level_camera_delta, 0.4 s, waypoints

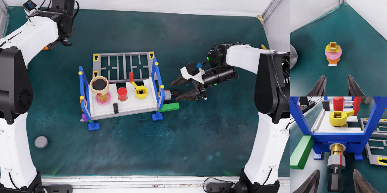R 142 660 351, -89 39 -22, -21 7 97, 59. L -322 622 553, -56 68 48, 60 -6 80, 33. Camera 724, 4 90 44, 100 -5 0

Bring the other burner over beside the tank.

R500500500500500500501 L497527497493501501501
